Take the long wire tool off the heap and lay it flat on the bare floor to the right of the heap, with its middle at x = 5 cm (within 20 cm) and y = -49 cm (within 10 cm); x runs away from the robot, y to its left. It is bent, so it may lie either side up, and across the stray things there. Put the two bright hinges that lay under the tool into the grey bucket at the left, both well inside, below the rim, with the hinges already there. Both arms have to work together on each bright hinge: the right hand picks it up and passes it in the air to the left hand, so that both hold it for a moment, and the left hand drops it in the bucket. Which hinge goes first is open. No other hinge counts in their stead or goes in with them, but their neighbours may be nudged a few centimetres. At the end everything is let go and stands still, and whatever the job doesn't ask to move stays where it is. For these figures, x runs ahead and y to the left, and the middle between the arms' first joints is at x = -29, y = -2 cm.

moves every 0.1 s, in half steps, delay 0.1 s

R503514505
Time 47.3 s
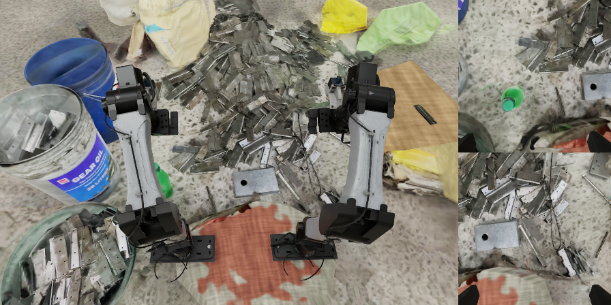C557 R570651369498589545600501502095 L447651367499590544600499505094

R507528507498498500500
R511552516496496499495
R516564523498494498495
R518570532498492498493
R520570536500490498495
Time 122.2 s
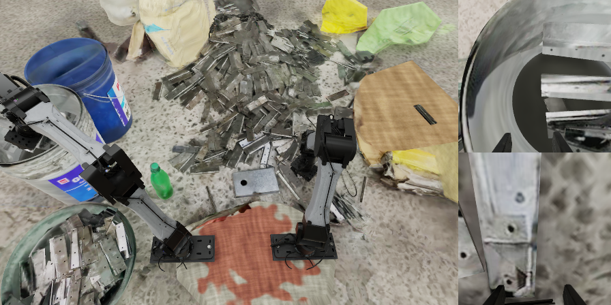C557 R578755382508600500570495428051 L351652355435576506511501599035

R493484529509504504500
R496486522510502502500
R498486522508502501500
R496486520508502501500
R496486520508500501500
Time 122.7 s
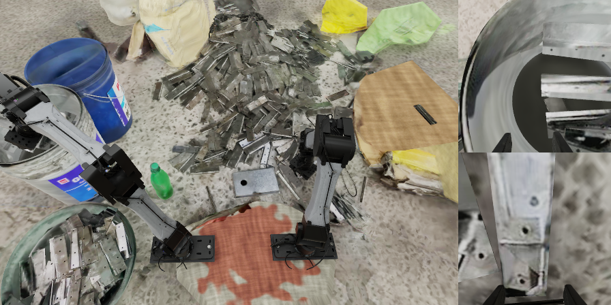C557 R578755383507600502568496427051 L351652355435576506511501599035

R496486520508500501500
R496486520508500501500
R496486520508500501500
R496488520508500501500
R496488520508500501500
R496486520508500501500
R496486520508500501500
R496486520508500501500
R496488520508500501500
R496488520508500501500
R497488518508500501500
R499488518506500501500
R497488516506500501500
R497488516506500501500
R497488516506500501500
R497488516506500501500
R499488516506500501500
R499488516
R499488514
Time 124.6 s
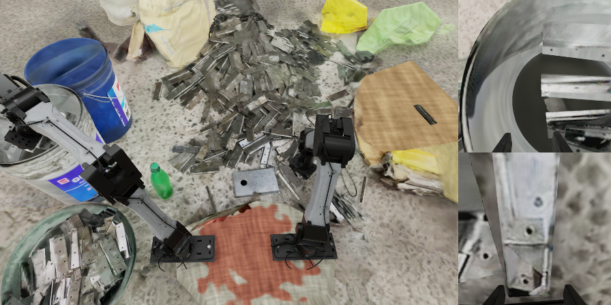C557 R577754384507600503568497427051 L351652355435576506511501599035

R500488512
R500490510
R500490510
R500492510
R500496510
R500500510
R498506510
R499512508
R497518504
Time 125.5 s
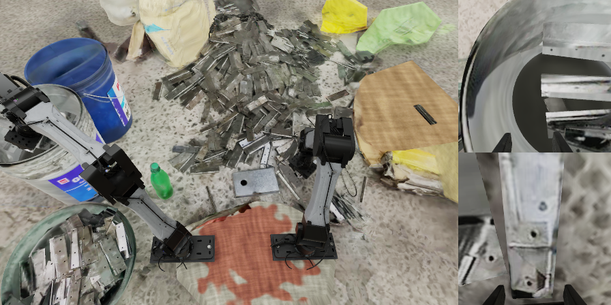C557 R577755385507600505568499427051 L351652355435576506511501599035

R498522500
R496526497
R497520495
R497516495
R497510495
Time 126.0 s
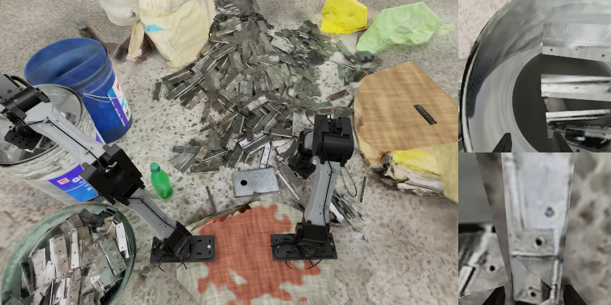C557 R577757386507600505568499427051 L351652355435576506511501599035

R497510495
R499510496
R499510496
R499510496
R499510496
R499510496
R499510496
R499508494
R500500500
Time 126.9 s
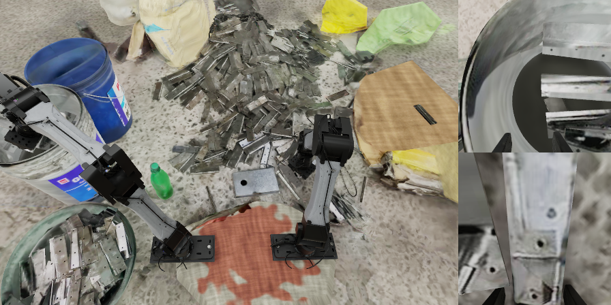C557 R577757386507600506568499427051 L351652355435576506511501599035

hold
R500498500
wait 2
R500498500500500500460
R500498500500500500460
R500498500500500500463
R500498500500500500463
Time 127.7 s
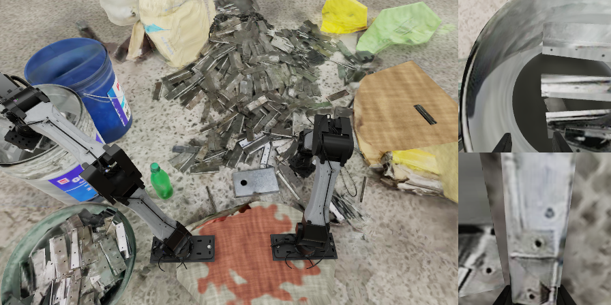C557 R577757386507600505568499427038 L351652355435576506511501599035

R500498500500500500463
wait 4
R505496497 L506494499500504500500
R509494496500504500490 L514488501502508502500
R516490491500506500490 L528476503501516504500
R525484488500510500490 L540464505503524507500
R525456488500510500490 L546450506504528511500
R528426489500510500490 L547444509506530513500
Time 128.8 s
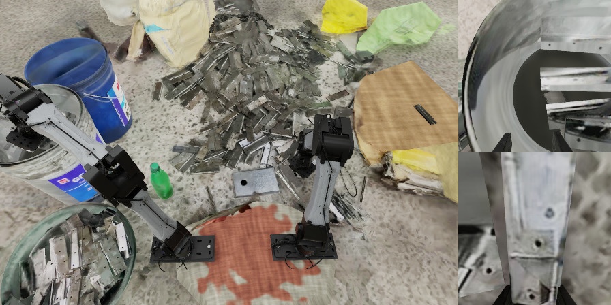C557 R578757385507600505568499426038 L355649354435575510517501599035

R527400495502508498490 L544452514506530513500
R519384506504504499490 L543462518504530511500
R515398509 L535474519502526509500
R502408509504492499490 L539478519505526507500
R491414502502484498490 L543478520505528507500
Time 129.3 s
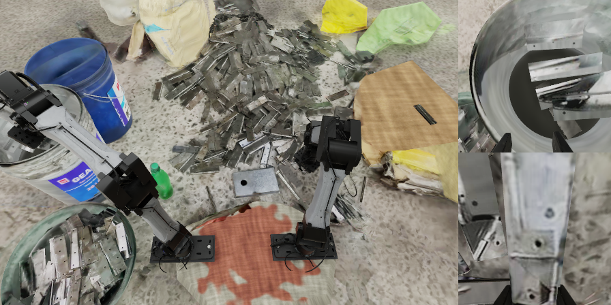C557 R580741385507600505566499425038 L363643355433571522531501595035

R479420502502468498490 L553478520508530501505
R472422511504456499490 L557476521509532498505
R460428517506446499490 L561482520509532494500
R456432518506442499490 L566496518508532489500
R456434516508440499490 L572506516508530487500
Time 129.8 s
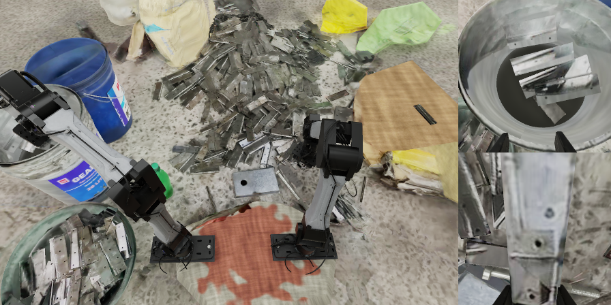C557 R574732385505600505581499442038 L370639357437570534544496590039

R456434516508440499490 L574510516507530485500
R454432518510440500490 L574510516507530485500
R454430520511440498490 L574508518509532485500
R454430520510440500490 L576512516509532485500
R454430520510440500490 L578510517509532485500
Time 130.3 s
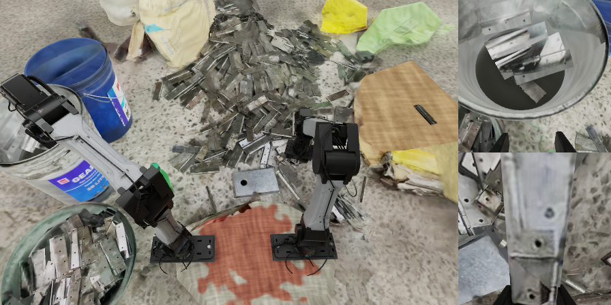C557 R564725385502600505597499475038 L381640358448573545555488583039

R454432518510440500490 L578508517509532485505
R452432516510440502490 L576508516509532485505
R450432515510440502490 L577510514509532485500
R450430515510440502490 L579512515509532485500
R448430515510440502490 L578512517509532485500
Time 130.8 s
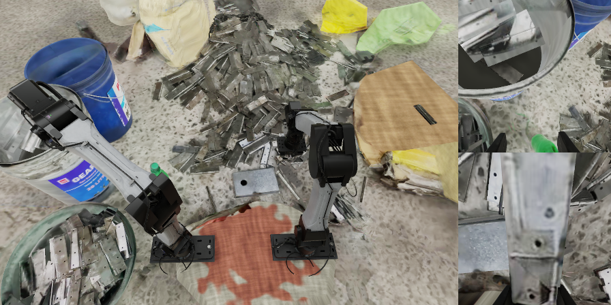C557 R554718387499600506600500510038 L393641359461574555565480573044

R449428513509438504490 L578510517509532485500
R447430512509438504490 L576512516509532485500
R447430511509440504490 L577514514509532483500
R446432508509440504490 L579516515509532483500
R446434508509440506490 L579514515509532483500
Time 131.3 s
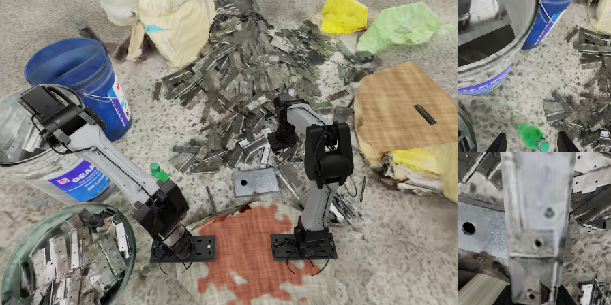C557 R544710389496600507589501545038 L404643361476573563573471562044

R446438506507440505490 L579516515511532486505
R446440506507440505490 L577516514511532486505
R444446506513442508490 L577516514511532486500
R444454504518444513490 L576514516513532486500
R444458504521446516490 L576516516511532484500
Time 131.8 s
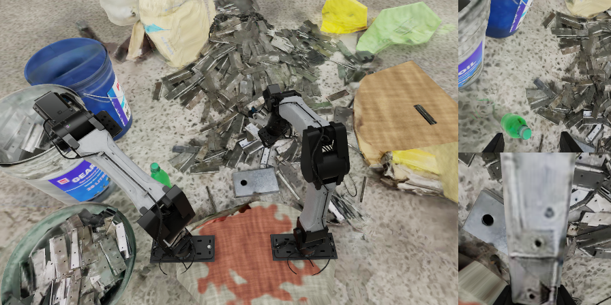C557 R534703390491599508569500572038 L415646363492572569579463549048

R441450509529446520490 L574514516513532484500
R437442513534446523490 L572512516513532484500
R434438514536446525490 L575512514513532486500
R432436516538446525490 L574510516515532486500
R432440516538446527490 L574510516515532486500
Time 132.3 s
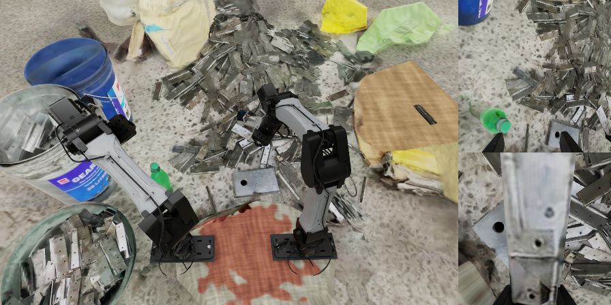C557 R524698391477596516542495591038 L428651365510569572582453533048

R430440513538446527490 L572510516515530486505
R428438513538446527490 L570508515515530486505
R426436515540446528490 L571508513517530487500
R426434515540446528490 L569506513517530485500
R426432513539444530490 L571506513517530485500
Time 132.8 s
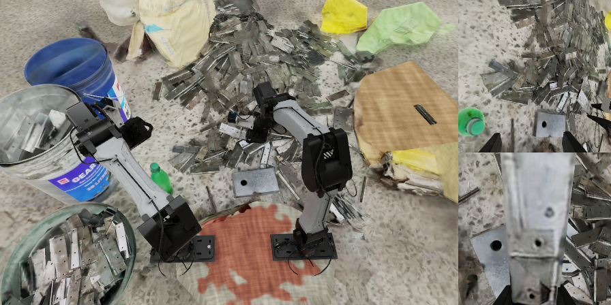C557 R513694393462590520515484598038 L439654367526564572581445519052

R427432511539444530490 L571506513517530485500
R424428512539444530490 L571506513517530485500
R422428512541444532490 L569506511517530485500
R422426514541444532490 L569504511517530485500
R422426516541444532490 L569506511515530484500
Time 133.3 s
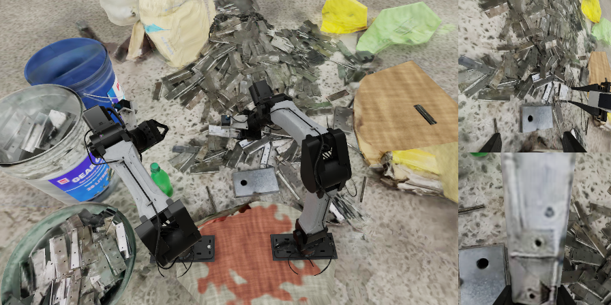C557 R504690393447582520491471595038 L449657369540559570579439505052

R426428517539446532490 L566504508515528484505
R432438516533452529490 L560500507515524486505
R441448509528458526490 L550498505515522486500
R454454508523470520490 L538494503512516488500
R460456505521472520490 L532494502510514490500
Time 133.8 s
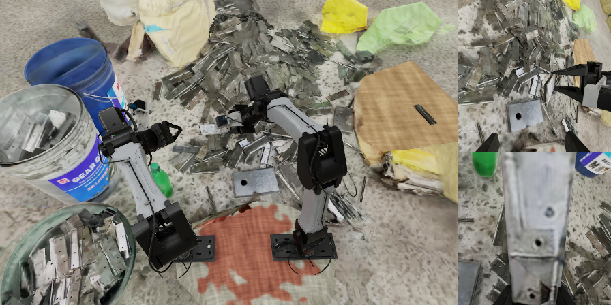C557 R495684395434574516471456585038 L458660371552553567576435492056

R462454505519476520490 L533496500508512489500
R462456507519476520490 L535498498508514489500
R462456507517476517490 L535500498506512487500
R462456505517476517490 L533498498506512487500
R465456504517476517490 L535498498506512487500
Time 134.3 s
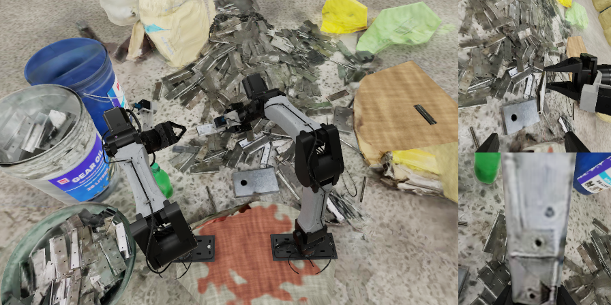C557 R491682396430570514465449579038 L461661372556550566574433488056

R472462499513480517490 L529496497506512489500
R478466498509486516490 L523494496506510491500
R482468499508490514490 L517492495505508493500
R484470499506492513490 L517494495505506493500
R484470499506492513490 L517494495505506493500
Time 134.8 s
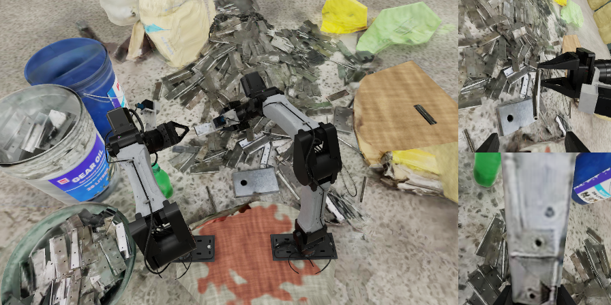C557 R490681396428569512463447576038 L462661372558549565573433486056

R484470501506492513490 L518494493505506493500
R484470501506492511490 L518496493503508493500
R484470501506492511490 L518496493503508493500
R486470501506492511490 L518496493503508493500
R486470499506492511490 L516496493503508493500
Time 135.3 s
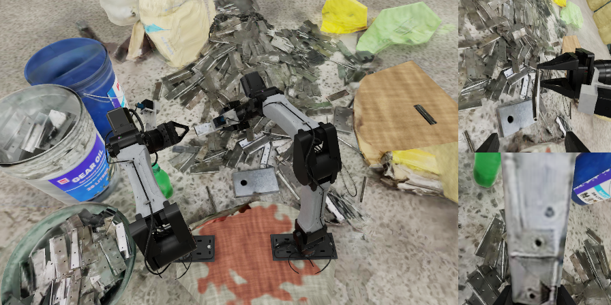C557 R489681396428568512462447576038 L462660372558549566573433486056

R486472499506492511490 L516496493503506493500
R486472499504494511490 L516496493503506493500
R486470499504494511490 L516498493503506493500
R486472499504494511490 L516498493503506493500
R486472499504494511490 L516496493501506492500
R486470499504494511490 L516496493503506493500
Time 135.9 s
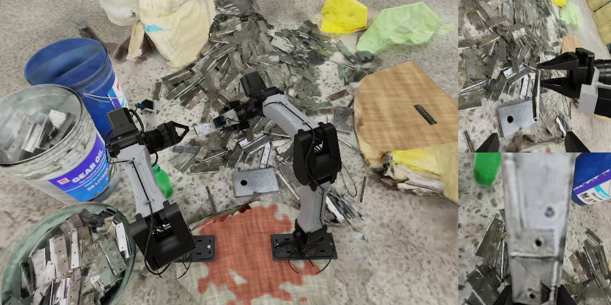C557 R489681396428568512462447576038 L462661372558549566573433486056

R486470499504494511490 L516496493503506493500
R486472499504494511490 L516496493503506493500
R486472499504494511490 L516496493503506493500
R486470499504494511490 L516496493503506493500
R486472499504494511490 L513496494503506494500
R486472499504494511490 L511496496501504496500
R486470499504494511490 L506496499
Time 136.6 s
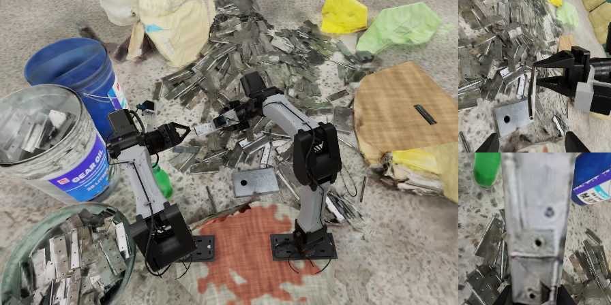C557 R489681396428568512462447576038 L464660372560546565571431484056

R486472499504494511490 L504498499
R486472499504494511490
R486472499504494511490
R486470499504494511490 L509506506499502496500
R486472499504494511490 L516512515499504494500
R486474499504494511490 L527526529498506491500
R488478498504494509490 L533536543496506489500
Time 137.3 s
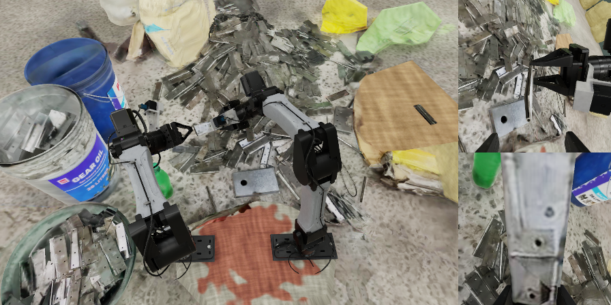C557 R489680396427568512462446575038 L467661373563545563569430482056

R488478498504494509490 L535538551496502491493
R490478500504496509490 L529532550499498496493
R490478500504496509490 L520522546502494500495
R490480500504496509490 L503512537502492502500
R490480500504496509490 L500514535502490502492
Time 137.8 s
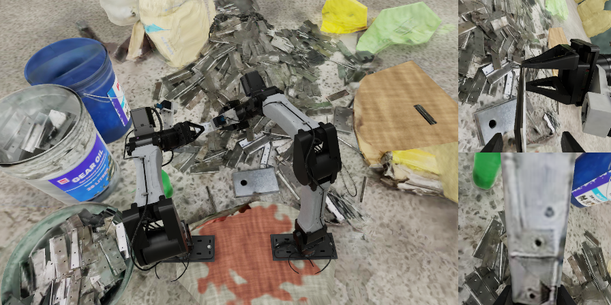C557 R489680396427567512462446575038 L475667379568543560564426480048

R490480500504496509490 L500518533499492504492
R490480500504496509490 L503520529499494504500
R490480500504496509490 L501520527499494504500
R492482499503496507490 L502518525499492504500
R494484499503496505490 L502518525497494504500
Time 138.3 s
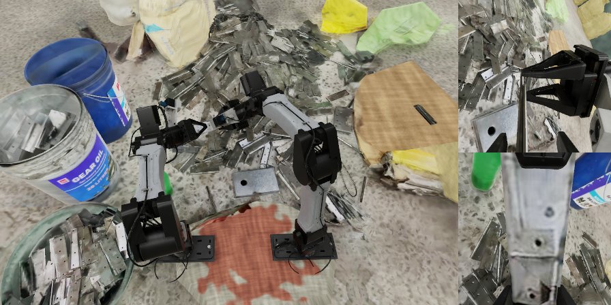C557 R488679396425565511463445574038 L477668382568542560564426480043

R496488499 L502520525497494504500
R498488500 L498518522497494504500
R498490502 L495514517499494504460
R500490502 L494512513499494504460
R500490502 L492512513499494504480
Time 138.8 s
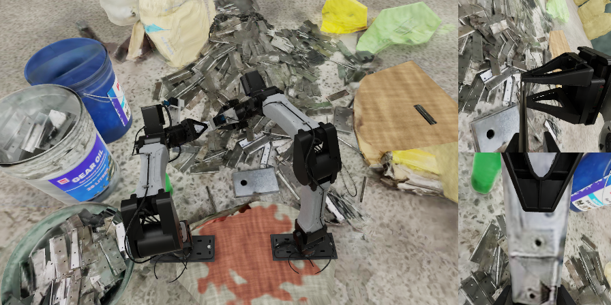C557 R488679396425565511463444574038 L477671384565544561567428482006

R498492500 L501504508498498498495
R498492500 L501504508498498498495
R498492500 L501504506498498498495
R498492500 L501504506
R498492500 L501504508
R498492500 L501502506
R498492500 L501502506
R498492500 L501504506
R498494500 L501504506
R498494498 L501504506
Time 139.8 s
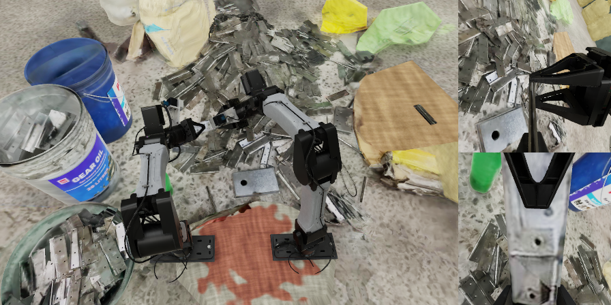C557 R488678396425565512463444574038 L477670385565544562567428481006

R498496498 L501506504
R498496498 L501506504
R498496498 L501506504
R498496498 L501506504
R498496498 L501506504
R498496498 L501506504
R498496498 L501506504
R497498495 L499506504
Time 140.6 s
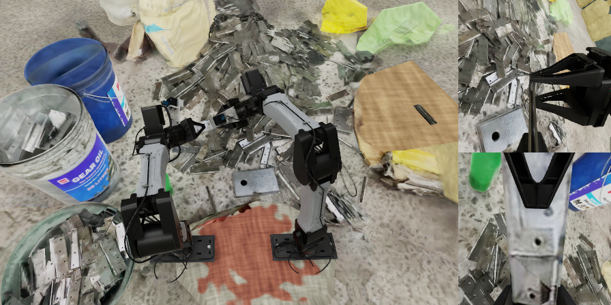C557 R488678397425565512463443574038 L477670385565544562567428481006

R497498495 L500506502
R497498493 L500504500
R495496493
R495498493 L500504500
R495498493 L498504500
R495496493
R495496493
R495496493
R495496493
R495496493 L500504500
R495496493497498504524
R495496493497498504524
R495498493497498504522
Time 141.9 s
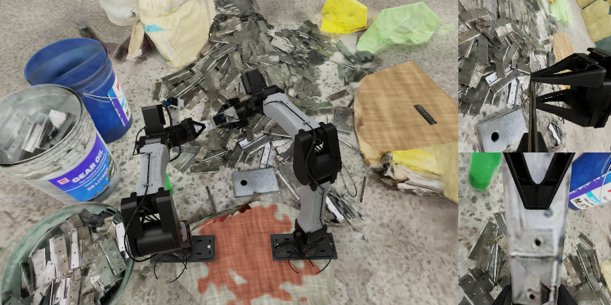C557 R487677396423563510463443573060 L478672385565544561565426485006

R506506503 L498496500506502503495
R514510511501508494500 L496488499509502506495
R516512511501508492500 L498488500511502506495
R516514511501508492500 L498488500511502506495
R532506514501508492500 L487482492511502506495
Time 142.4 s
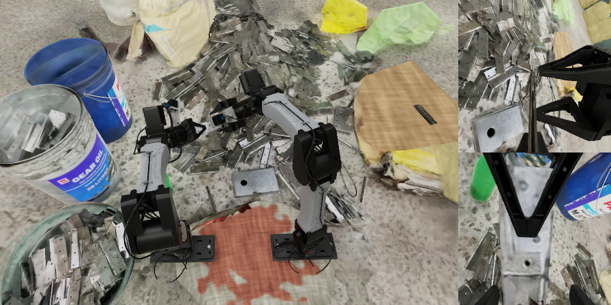C557 R485676394421561508462442572061 L478673385566545560564424487006

R548500517500510490500 L477474483511502506495
R574490516498512489500 L459460468511504506495
R595482516498516489500 L446446453513504506495
R597486506490528486500 L437430454516498515495
R585490493485536483500 L437422456518492524495
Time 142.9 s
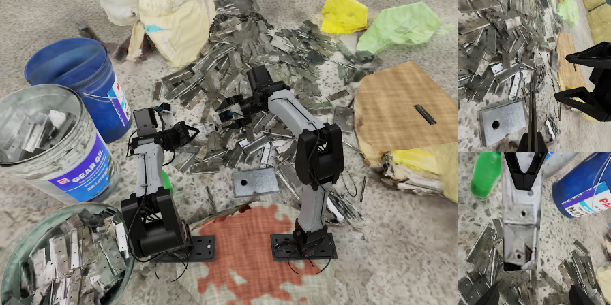C557 R494672397421561511465441573061 L469671381562547562565425492006

R574498485479544482500 L437426458517486532495
R575514481471552478500 L432434463514480535495
R580526486468556476500 L423442465509474538495
R583530491466560473500 L418444469509472540495
R589532494466562473500 L416444468506472542495
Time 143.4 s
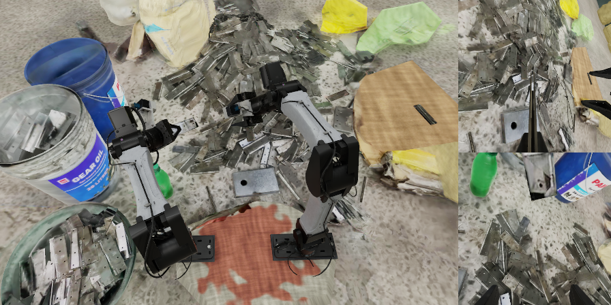C557 R502664392427565521480450584061 L454659374542554573578437502006

R591532491466564473500 L414444468506470542495
R592530489466564473500 L414442468506470542495
R592528489468564474500 L415442466506470544495
R592528489468562474500 L415440466506470544495
R594528487468564474500 L415438466506470546495
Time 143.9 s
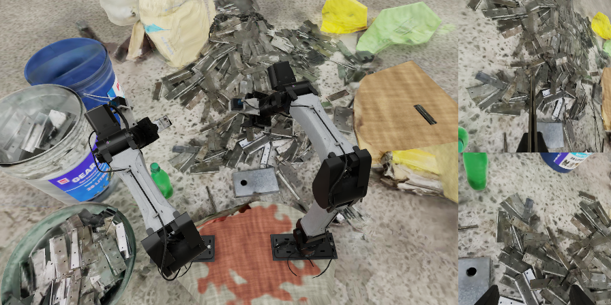C557 R510662389437572529498461592061 L440652370518559579585450518006

R594528487468564474500 L413436465506470546495
R594522487470564474500 L411436465506470546495
R594516487472564474500 L411432465505470548495
R596510487472562474500 L411432465505468548495
R596506485474562475500 L411428467505468548495
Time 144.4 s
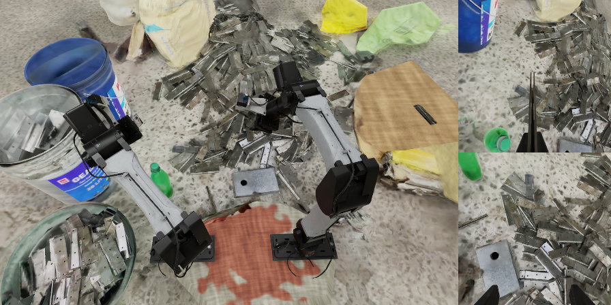C557 R520662385452582532524477594061 L423645364488560579587468538006

R597506483474562475500 L409426467505468550495
R595508481477564480500 L404420468505466552495
R593508481483566485500 L402416470507466552495
R593506481486566487500 L398420471505466552495
R591508482488566490500 L393424472504464554495
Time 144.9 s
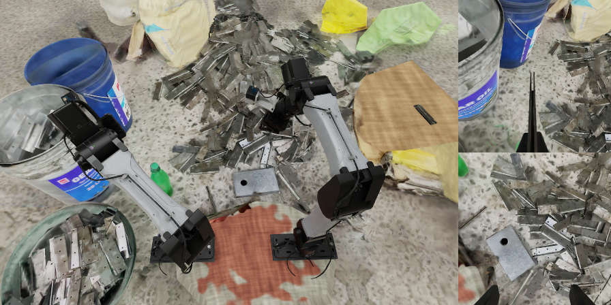C557 R530658382463585538549484585061 L408638359461556574581483555006

R589516482487566492500 L391428476501462547495
R588522484485566493500 L390428478500460543495
R588520484485566493500 L386434479498456532495
R588516486487566494500 L386436479498454524495
R586516484487566494500 L388442479497452518495
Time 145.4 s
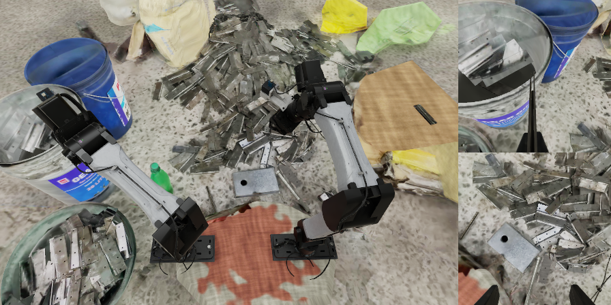C557 R539655379471585544573490568061 L390635359442555560569494572006

R587516482487566494500 L388450477497450516495
R587516482487566494500 L393466474496448511495
R589516480487566494500 L398478471494446509495
R589516480485566493500 L404488470493448505495
R590516478485568493500 L408496469492452501495
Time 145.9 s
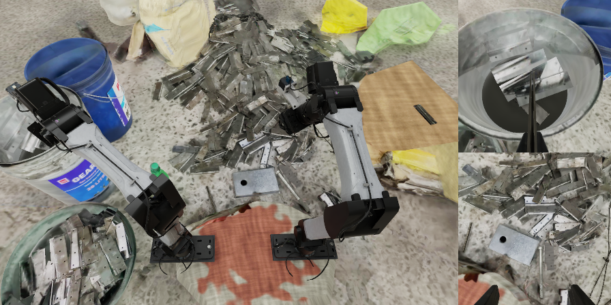C557 R546653377479585548589496546061 L373637360431559542549496587006

R588514478485568493500 L416506468491456494495
R588508478489566494500 L421514467490458490495
R585502479491564492500 L430522462490460488495
R581500480493558493500 L442524463490464488495
R572500483494552491500 L454518463491470492495
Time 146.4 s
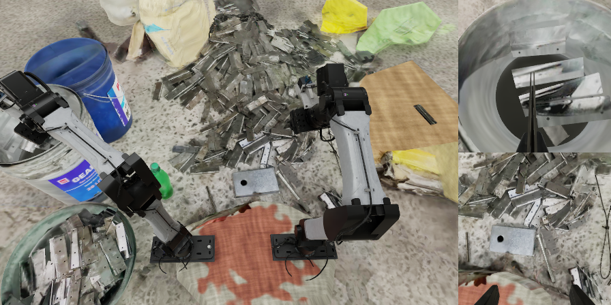C557 R555653374489587547599503517061 L359647360433571522527497596006

R564504485494542489500 L470500466492478499495
R559504487494538489500 L474494467494480501495
R559504489494536489500 L471488468493482503495
R557504488494534487500 L467488469493482503495
R555504488494532487500 L469494470493484503495
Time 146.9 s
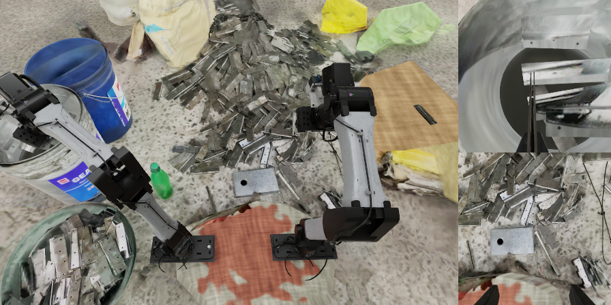C557 R558652373492588547600506506061 L356650359435575516520496598006

R555506490494530487500 L473494471491486502495
R555506490494530487500 L475492471491488502495
R555506490495530485500 L473488473493488505495
R553506489495528485500 L473490471493488505495
R550506491495526485500 L477488469493488507495
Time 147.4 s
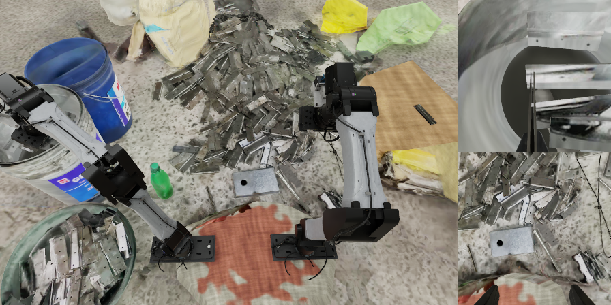C557 R560652372495588547600507499061 L353654359438578512515497599006

R549506491495524485500 L481482472492490509531
R546508492495522485500 L483476472492492509531
R546510492495520485500 L484476475492494509522
R546510494495518485500 L486482475493494507500
R546510494495518485500 L489494473491494504500
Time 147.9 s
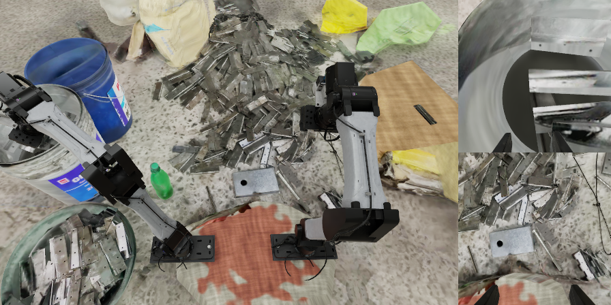C557 R560651372495588546600507497061 L353652358437576512513496599035

R544510494495518485500 L489496473491496504500
R544510494495518483500 L489496473489496504500
R544510494495518483500 L489496473489496504500
R544508494495518483500 L489496473489496504500
R542510494495518485500 L489496473489496504500
